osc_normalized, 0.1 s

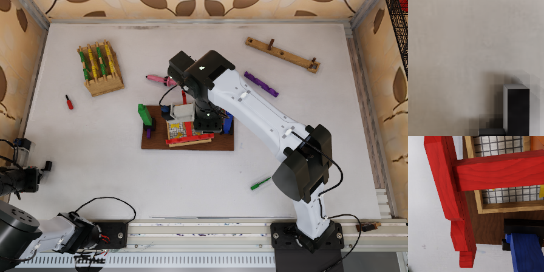R 277 -29 156, -6 -2 -100, 100 -2 -6, 21. L 173 489 22, 36 0 -93, -5 -100 -2, 21. Camera 7 -18 856, 33 0 -94, 0 -100 0

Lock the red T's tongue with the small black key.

[0.000, 0.000, 0.000, 0.000, 0.000, 0.000, 0.59, 0.002, -0.002, 0.002, -0.004, -0.003, 0.001, 0.59]
